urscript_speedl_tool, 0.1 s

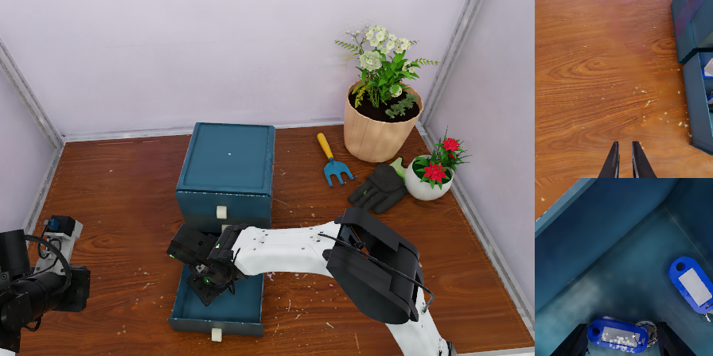R -122 758 343, -24 94 24, 71 0 70, 55. L -332 605 285, 3 78 63, 100 1 -6, 13. Camera 776, 0 76 65, 100 0 0

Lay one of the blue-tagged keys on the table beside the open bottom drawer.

speedl(in_tool([-0.013, 0.011, -0.108, 0.04, 0.09, -0.05]), a=5) # right
rq_move(217) # right
speedl(in_tool([0.000, 0.000, 0.000, 0.00, 0.00, 0.00]), a=5) # left
rq_move(221) # left
